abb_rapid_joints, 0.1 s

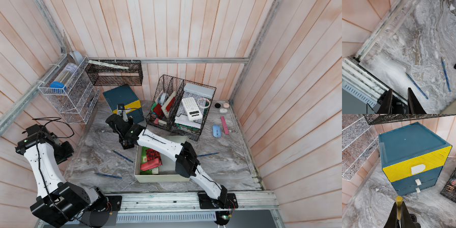R joints 63 135 135 -31 34 32, 373 215 245, 82 38 -43, 31 -92 -22, 6. L joints 41 69 73 -79 1 1, 176 452 202, 20 16 -97, 64 -77 1, 22. Camera -120 -55 886, 63 -1 -77, -2 -100 0
T_ROB_R: MoveAbsJ [63.1,135.0,134.7,-30.8,33.9,32.1], vmax, fine, tool0;
T_ROB_R: g_MoveTo 6.3;
T_ROB_L: MoveAbsJ [41.1,68.8,73.2,-79.3,1.2,0.7], vmax, fine, tool0;
T_ROB_L: g_MoveTo 22.4;

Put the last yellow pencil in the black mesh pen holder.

T_ROB_R: MoveAbsJ [63.2,134.1,131.6,-28.3,34.1,32.2], vmax, fine, tool0;
T_ROB_R: g_MoveTo 4.6;
T_ROB_L: g_MoveTo 22.2;
